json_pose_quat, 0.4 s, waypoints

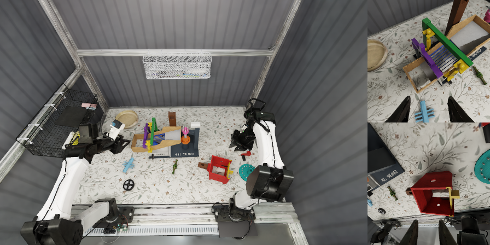R 261 -308 211, 3 30 -95, -49 -82 -28, 26. L 299 247 239, 62 -44 -65, -58 -82 0, 47. Camera -119 -55 894, 63 0 -78, -1 -100 -1
{"right": {"position": [0.261, -0.308, 0.211], "rotation": [0.150, -0.955, 0.255, 0.022], "gripper": 0.026}, "left": {"position": [0.299, 0.247, 0.239], "rotation": [0.129, 0.865, -0.275, 0.399], "gripper": 0.047}}

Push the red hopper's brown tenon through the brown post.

{"right": {"position": [0.274, -0.300, 0.209], "rotation": [0.209, -0.976, 0.065, -0.015]}, "left": {"position": [0.299, 0.247, 0.240], "gripper": 0.046}}
